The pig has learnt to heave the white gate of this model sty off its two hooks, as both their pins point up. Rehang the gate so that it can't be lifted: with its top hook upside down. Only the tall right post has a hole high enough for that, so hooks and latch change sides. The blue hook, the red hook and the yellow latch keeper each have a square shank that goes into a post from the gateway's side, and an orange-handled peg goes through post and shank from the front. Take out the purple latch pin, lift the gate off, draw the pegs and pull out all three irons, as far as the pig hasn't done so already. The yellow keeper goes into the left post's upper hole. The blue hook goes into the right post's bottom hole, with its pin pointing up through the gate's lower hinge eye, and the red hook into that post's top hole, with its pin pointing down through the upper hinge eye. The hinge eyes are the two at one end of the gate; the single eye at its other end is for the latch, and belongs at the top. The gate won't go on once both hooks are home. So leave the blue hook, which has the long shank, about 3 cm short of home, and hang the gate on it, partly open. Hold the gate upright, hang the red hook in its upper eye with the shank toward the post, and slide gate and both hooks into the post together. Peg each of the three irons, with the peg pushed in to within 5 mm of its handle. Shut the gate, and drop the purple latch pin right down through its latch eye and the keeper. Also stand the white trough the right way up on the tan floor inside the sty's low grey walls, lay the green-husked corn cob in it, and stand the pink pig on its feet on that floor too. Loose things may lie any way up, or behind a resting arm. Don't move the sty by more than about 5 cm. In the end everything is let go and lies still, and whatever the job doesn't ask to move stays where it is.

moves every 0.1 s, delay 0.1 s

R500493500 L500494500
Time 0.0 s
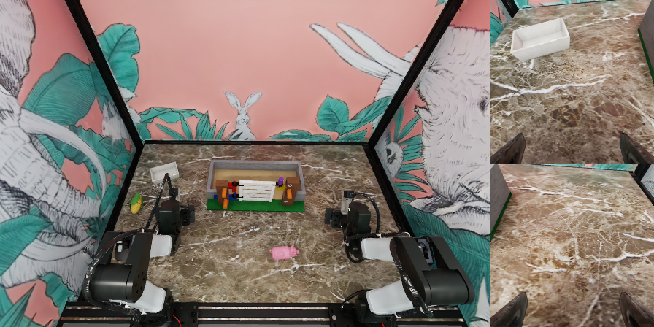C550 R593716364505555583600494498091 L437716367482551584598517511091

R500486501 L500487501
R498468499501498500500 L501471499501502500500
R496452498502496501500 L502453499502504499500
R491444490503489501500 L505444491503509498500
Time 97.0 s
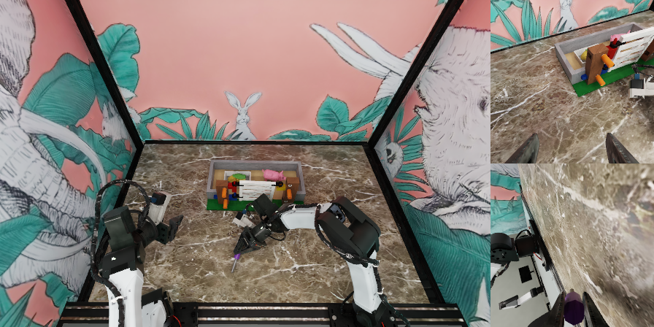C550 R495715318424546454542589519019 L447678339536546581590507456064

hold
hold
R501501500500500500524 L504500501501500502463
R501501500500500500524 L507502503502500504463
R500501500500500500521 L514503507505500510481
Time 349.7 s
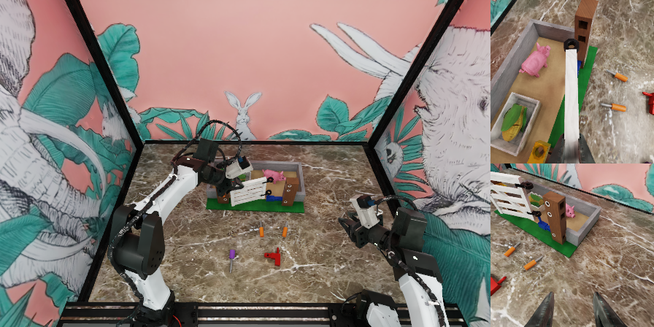C550 R580679335453551572583500555040 L500684366572566521524505403012

L501506501
L501506501
L501506501
L501507500500500501490
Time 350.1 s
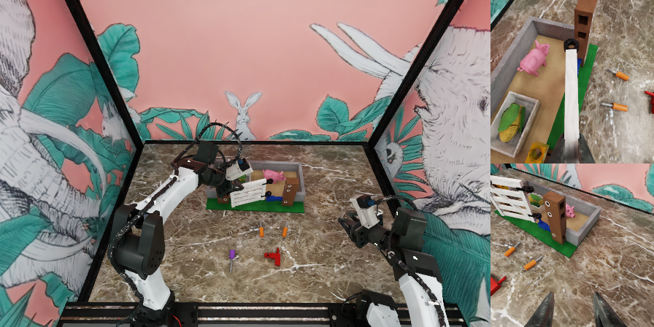C550 R580679335453551572583500555040 L500686366572566522524505403012

L501508501
L501507500
L500509501
L500510501
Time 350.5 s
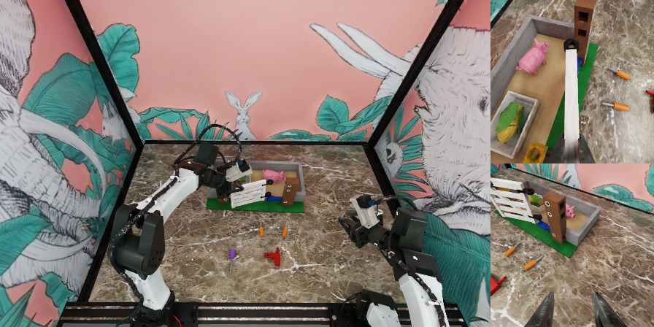C550 R580679335453551572583500555040 L500687366572566522524506403012

L500509501
L501511501
L501511501
L501510501
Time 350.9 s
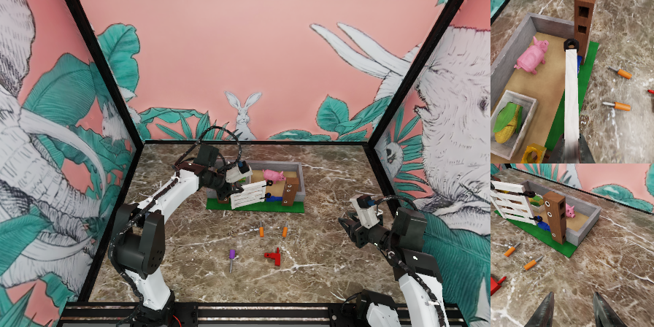C550 R580679335453551572583500555040 L500689366572566522524505403012

L501507501
L501505501
L500504501
L500504501
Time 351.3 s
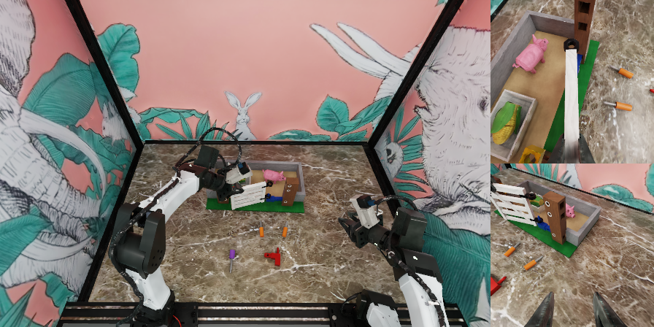C550 R580679335453551572583500555040 L501690366572566522524506403012

L501504500
L500504500
L500504500
L500504501
L501504500
L501504500
L500504500
L500503501
L500503501
L500503500
L500503500
L500503500
L500503500
L500503500
L501503500
L500503501
L500503501
L499502501
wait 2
